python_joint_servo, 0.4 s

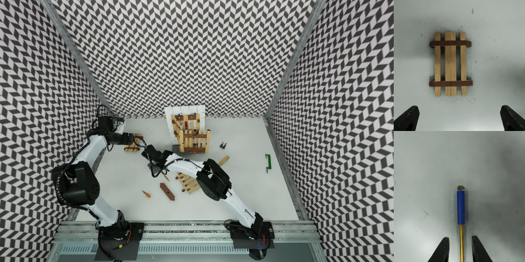R joints 59 136 113 -37 9 14, 320 179 56, 39 35 -85, 67 -74 0, 22. L joints 10 99 78 -36 7 11, 440 359 144, 55 -5 -84, -6 -100 2, 82. Camera -113 -59 887, 63 1 -77, 0 -100 -1
right.servo_j([1.031, 2.365, 1.977, -0.641, 0.154, 0.250])
right.gripper.move(0.022)
left.servo_j([0.182, 1.731, 1.365, -0.620, 0.127, 0.191])
left.gripper.move(0.082)

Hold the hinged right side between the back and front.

right.gripper.move(0.023)
left.servo_j([0.175, 2.025, 1.464, -0.473, 0.080, 0.187])
